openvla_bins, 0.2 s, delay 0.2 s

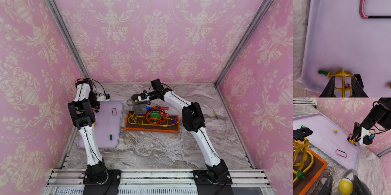R -70 28 929, -93 34 14, -32 -94 11, 35. L -373 67 1012, 6 59 80, 32 75 -58, 28. Camera 882, 0 -63 -78

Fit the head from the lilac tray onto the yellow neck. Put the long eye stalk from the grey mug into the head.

128 128 128 128 128 128 97 128 127 127 128 128 128 72
